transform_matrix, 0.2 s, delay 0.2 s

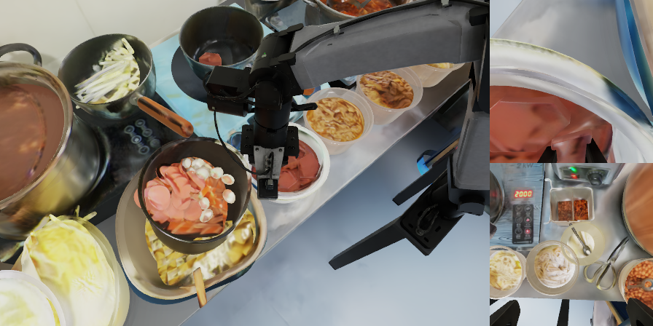R 267 -270 314, 46 2 -89, 2 -100 -1, 92. L 282 461 58, -13 9 -99, 68 73 -2, 22. Camera 111 665 591, 34 -29 -89, -64 -76 0
right matrix: 0.889 0.015 0.458 0.267 0.007 -1.000 0.019 -0.270 0.459 -0.013 -0.889 0.314; gripper: 0.092
left matrix: -0.720 0.682 -0.127 0.282 0.677 0.731 0.086 0.461 0.152 -0.024 -0.988 0.058; gripper: 0.022

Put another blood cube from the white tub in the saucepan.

right matrix: 0.889 0.015 0.458 0.267 0.008 -1.000 0.019 -0.270 0.459 -0.013 -0.889 0.314
left matrix: -0.692 0.714 -0.107 0.298 0.705 0.700 0.113 0.456 0.155 0.003 -0.988 0.122; gripper: 0.020
